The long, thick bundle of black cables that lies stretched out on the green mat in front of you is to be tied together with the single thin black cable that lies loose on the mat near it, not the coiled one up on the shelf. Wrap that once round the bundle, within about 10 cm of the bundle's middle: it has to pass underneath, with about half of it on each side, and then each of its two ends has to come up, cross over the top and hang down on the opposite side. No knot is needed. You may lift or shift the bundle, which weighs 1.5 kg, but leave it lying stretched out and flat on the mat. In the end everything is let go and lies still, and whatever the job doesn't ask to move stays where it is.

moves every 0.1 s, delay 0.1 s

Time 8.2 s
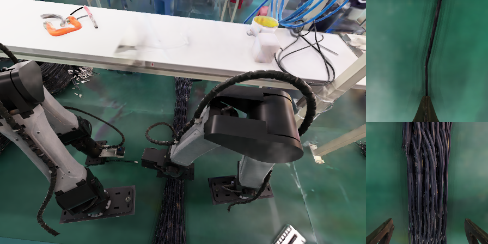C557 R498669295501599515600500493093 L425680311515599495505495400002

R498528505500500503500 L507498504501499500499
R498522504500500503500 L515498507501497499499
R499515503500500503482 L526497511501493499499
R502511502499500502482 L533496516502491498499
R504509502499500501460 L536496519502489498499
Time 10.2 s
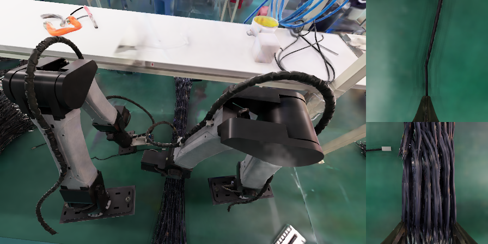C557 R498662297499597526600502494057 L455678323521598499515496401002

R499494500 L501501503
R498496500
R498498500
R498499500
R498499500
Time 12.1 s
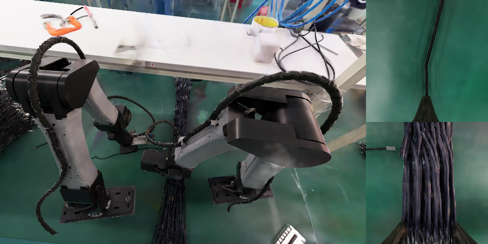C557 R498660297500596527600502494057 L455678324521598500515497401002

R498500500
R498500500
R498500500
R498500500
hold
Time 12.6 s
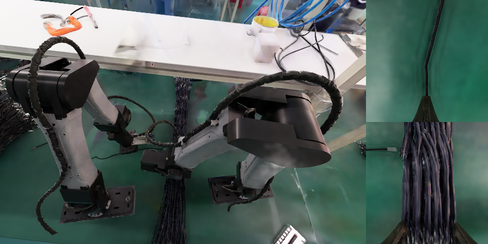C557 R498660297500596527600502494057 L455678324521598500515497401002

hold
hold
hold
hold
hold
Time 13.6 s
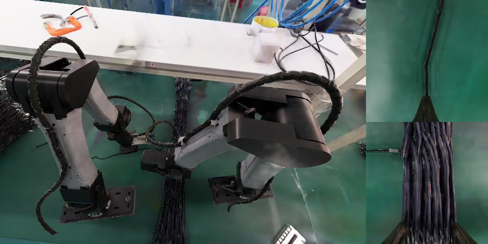C557 R498660297500596527600502493057 L455678324521598500515497401002

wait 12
L507502502500501502499
L515504504499501504499
L525505507499502506499
L530505510499501507499
L536503511499501505499
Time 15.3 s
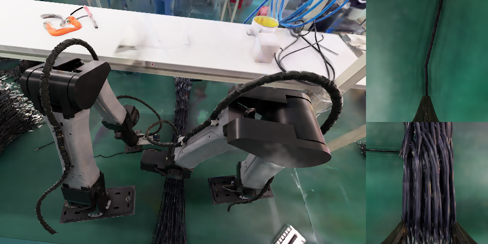C557 R498660297499596527600503493057 L463680326516599498508497400002

L541502511499501503499
L544501510499501500499
L546500509499502499499
L546499508499502495499
L550498508499503491499
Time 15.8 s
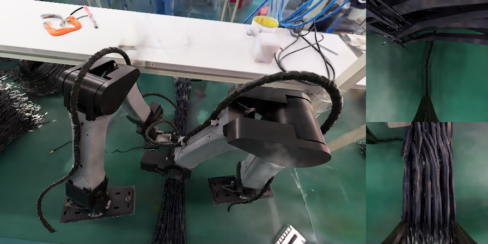C557 R499660297501596527600501492057 L480680330514599496501496400002

R497500500 L546498507499503489499
R495500501 L543498506500503488499
R497500501 L528497503499501491499
L513498501499499494499
L507498502499498496499
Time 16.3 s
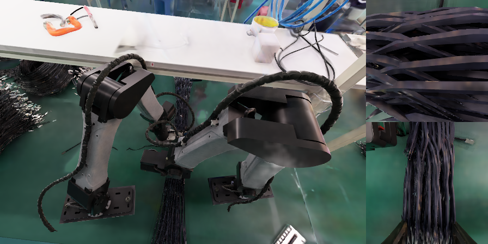C557 R498660297499596527600503493057 L493680332521598496495497400002

R502500500 L505499502499498497499
R502500500 L505499502500498497499
L505499502500499497499
L504499502500499497499
L503499502
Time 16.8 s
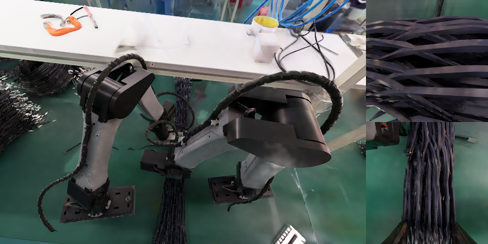C557 R498660297499596527600503493056 L493680332523597495496496400002

L502500502
hold
hold
hold
hold
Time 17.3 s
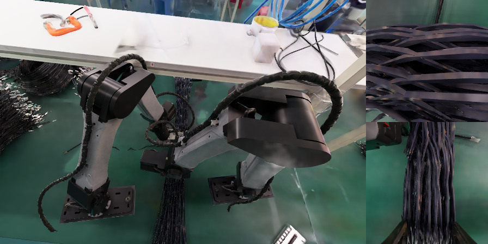C557 R498660297499596527600503493056 L494680332524597495497496400002

hold
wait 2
L499499500500500500529
L499498500500500500529
L495495502500500500519
L492491504
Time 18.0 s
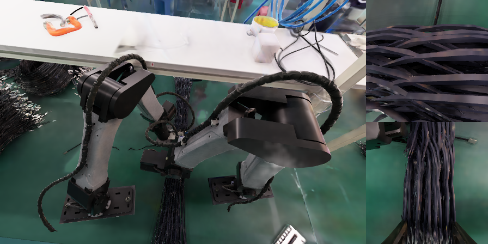C557 R498660297499596527600503493056 L494680332524597495497496400030

R495507501499498500490 L482481510
R489513501497496500490 L474470515
R489528501495496500490 L474459517502503497500
R492540501493497500490 L478454516502505495500
R497540500493498501490 L486462508501507495500
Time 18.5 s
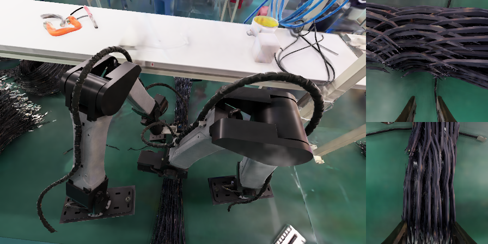C557 R495666297499597523600502496056 L485671338526597497500497400030

R498534502494499501490 L491471500500507496500
R501521503496500501531 L495483495499506498500
R503513503497500501531 L497488494499505499500
R505506503499500500526 L499490497500504499500
R514504499498500497500 L499490499
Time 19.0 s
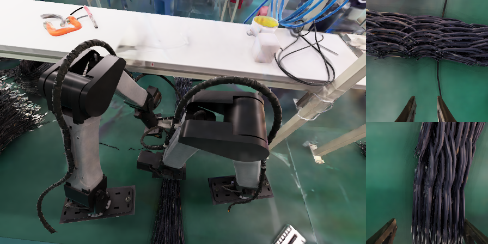C557 R490672297494598520600507498086 L483667338528596495495496400030

R517497494500500495500 L499490501
R517490491503499495500 L499490501
R518475484511498495500 L507490500
R521465478518496494500 L514491498501502500500
R533463469525493494500 L532491493500504501500
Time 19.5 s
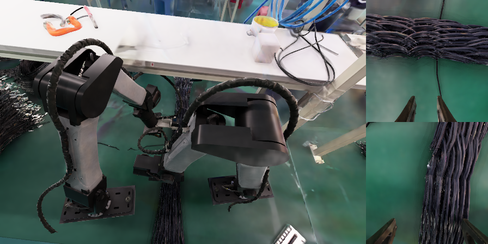C557 R486663291487595527599512506086 L484664338529596496493497400030

R544465466530491494500 L547489490499505501500
R551472470532491494500 L561489486500505502500
R554478481532493494500 L565491484499503502500
R548485499528498494500 L563505478498500504500
R538487510523502495500 L559520475498497505500
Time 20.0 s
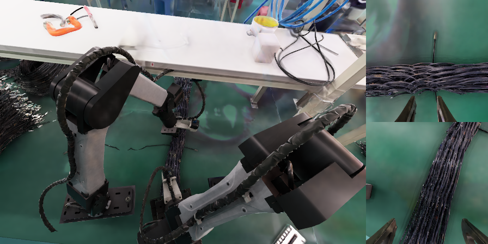C557 R493651268474584548594511532086 L510657334531595494480501402030

R528492519517505495500 L537543478497499507500
R524498523514505494500 L518556484499502508500
R523502524512504493500 L505549496501502507500
R522504522510503492500 L500537504503501505500
R521504520509502492500 L502521507504501502500
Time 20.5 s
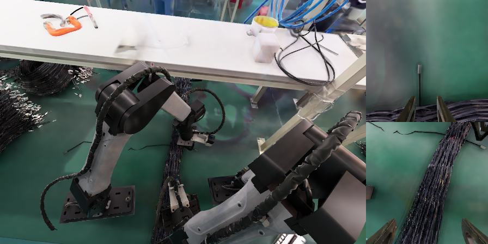C557 R495648269473579555595512530086 L519672325523596487476493403030

R521505520509502492500 L503513507504501501500
R519504518508502492500 L501511505503501502500
R515503514506501494500 L499511502502500503500
R508501507503501497500 L497512501502500503500
R504500503 L496512500501500503500
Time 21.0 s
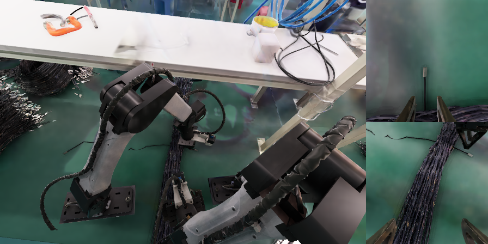C557 R500649273479576561596503529086 L520672327524596490475496403030

L497511500
L498507499
L500502500
hold
hold
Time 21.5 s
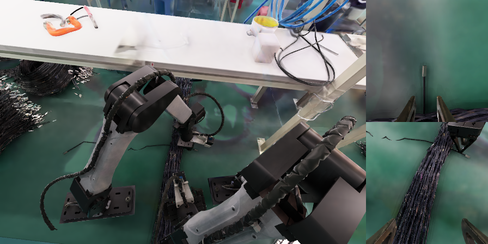C557 R500649274479576562596503529086 L519675327522597490475496403030

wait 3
L501502501
L502504502
L503507503
L503509504
L503510503
L502510502
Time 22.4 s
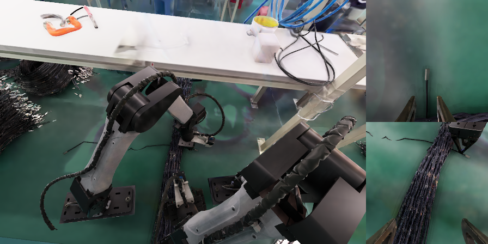C557 R500649274479576562596503529086 L520677328522597491475496403030

L501510501
L500510501
L500511500
L500511501
L500510501
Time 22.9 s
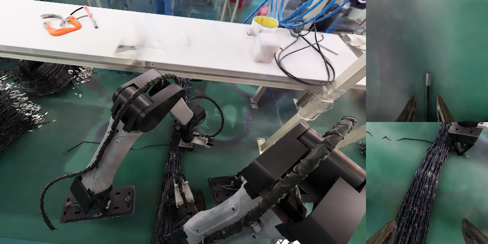C557 R500649274479576562596503529086 L520681328522597490475496403030

L501510501
L500512500
L499514499
L500500500500500500500
L500500500
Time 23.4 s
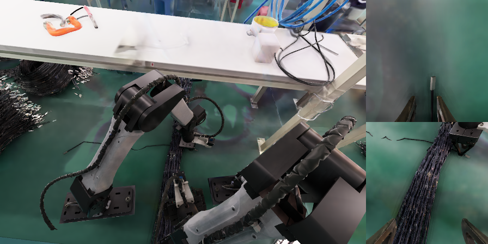C557 R500649274479576562596503529086 L522681329523597492475498403030

hold
hold
L499501498500500500470
L498502496500500500470
L498502496500500500489
L499502498
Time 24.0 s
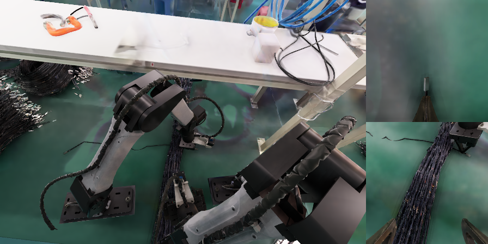C557 R500649274479576562596503529086 L521681328523597491475497403002

L498502498
L498502498
L507500498500499498499
L516498497500498497499
L531494497499496494499
L546490497498495492499
L557487497497494489499
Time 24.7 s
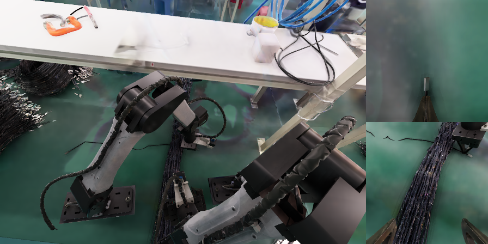C557 R500649274479576562596503529086 L525681328523597491477497403002

L563483497497493487499
L565479497497492485499
L568476498496492483499
L569471498496491481499
L569469497496491480499
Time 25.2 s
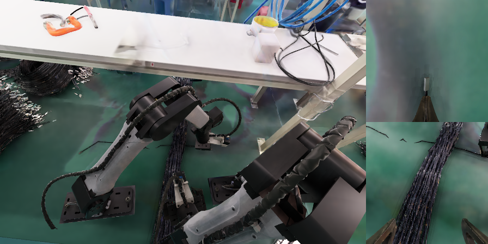C557 R500649274479576562596503529086 L542678328529595493486497401002

L569463495496491479499
L569460495497490478499
L559464497497491480499
L551468499498492482499
L542472502499495484499
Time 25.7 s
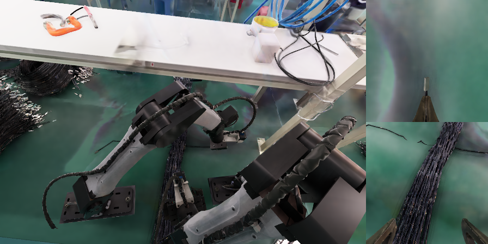C557 R500649274479576562596503529086 L557670327540591496497496400002

L534476502500498485499
L528480502500500487499
L524483501500500489499
L521485501500500490499
L519486501500500491499
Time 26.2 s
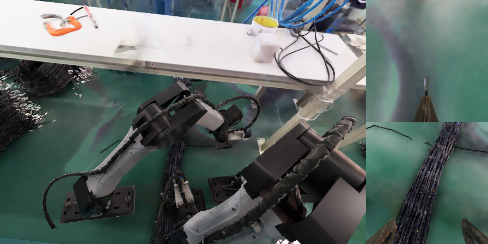C557 R500649274479576562596503529086 L562667327546589497499497400002

L515487501500500492499
L511490501500501494499
L507493501500500497499
L503495501
L500498501
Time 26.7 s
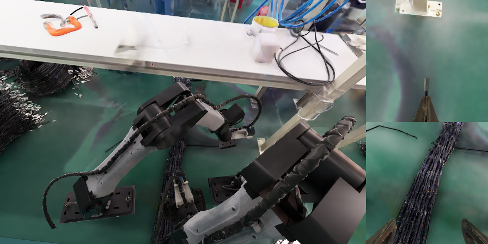C557 R500649274479576562596503529086 L566664328553585496499496400002

L497500500
L496501500
L496501501
L495501501
L496501501
L496501501
L496501501
L496501501
L496501501
L496501501
